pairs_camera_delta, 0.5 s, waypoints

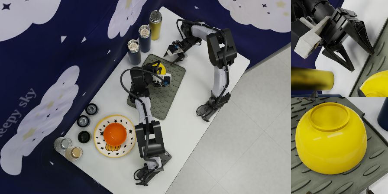R 127 -205 1196, -71 56 42, -57 -81 13, 54. L 69 -159 1106, 59 -64 49, 17 69 70, 38. Camera 1180, 0 -16 -99

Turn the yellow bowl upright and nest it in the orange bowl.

R: position x=+11 y=-3 z=+11 rotation rx=+2.0 ry=+3.8 rz=-1.1 grip=+1 | L: position x=-18 y=+6 z=-8 rotation rx=+23.0 ry=-5.2 rz=+11.7 grip=-1
